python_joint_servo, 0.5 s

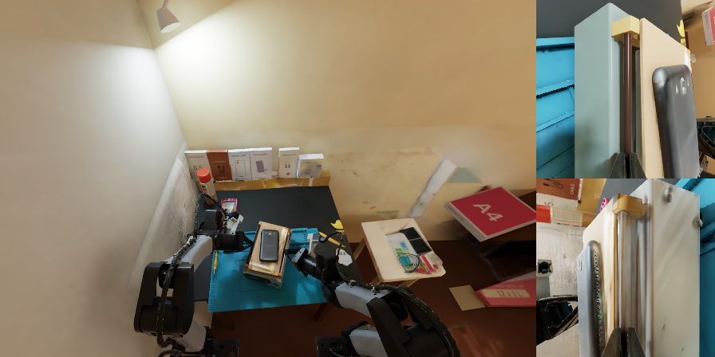R joints 20 78 15 36 -23 67, 290 -49 99, 63 66 -41, -13 -43 -89, 7. L joints -3 92 51 -24 45 -10, 327 91 105, 25 -73 -64, -18 -68 71, 5. Camera -83 23 899, 69 -1 -73, -2 -100 -1
right.servo_j([0.355, 1.354, 0.269, 0.620, -0.410, 1.172])
right.gripper.move(0.007)
left.servo_j([-0.059, 1.609, 0.890, -0.419, 0.793, -0.167])
left.gripper.move(0.005)

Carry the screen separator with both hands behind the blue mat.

right.servo_j([0.357, 1.348, 0.268, 0.648, -0.402, 1.172])
right.gripper.move(0.000)
left.servo_j([-0.065, 1.600, 0.892, -0.394, 0.797, -0.161])
left.gripper.move(0.000)
